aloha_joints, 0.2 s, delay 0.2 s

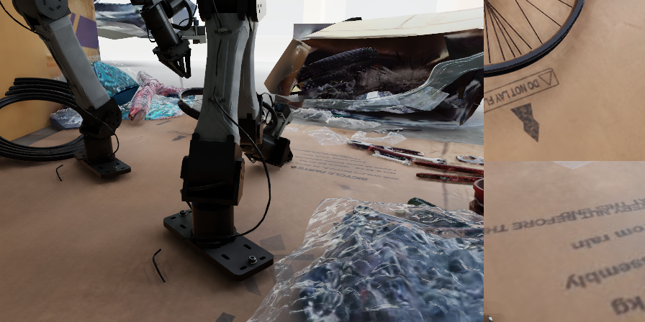R joints 40 117 35 51 28 15, 378 -20 12, 88 13 -46, 15 -99 1, 26. L joints 13 67 64 -59 6 12, 276 275 201, 48 0 -88, -1 -100 0, 25. Camera -290 -638 321, 61 72 -34, 76 -65 0
[0.231, 1.174, 1.116, -1.028, 0.110, 0.208, 0.28, 0.690, 2.038, 0.614, 0.884, 0.482, 0.259, 0.28]

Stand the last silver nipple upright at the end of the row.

[0.231, 1.174, 1.116, -1.028, 0.110, 0.208, 0.28, 0.697, 1.705, 0.720, 0.359, 0.481, 0.368, 0.28]
